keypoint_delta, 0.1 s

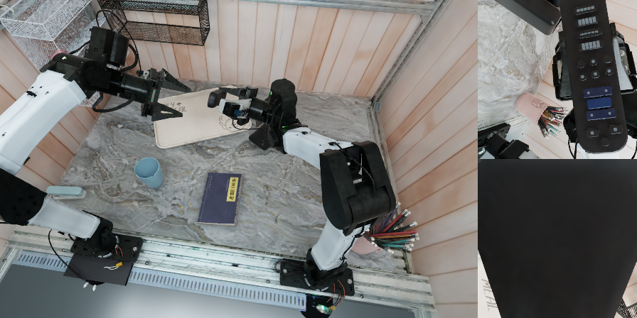R -47 489 515, -89 1 45, 26 -80 54, 40. L -145 445 451, 86 49 11, 43 -83 35, 68. Camera 760, 0 85 53, 100 0 0

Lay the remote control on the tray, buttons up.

R501493503510464521489528477 L512498516500477506527469487
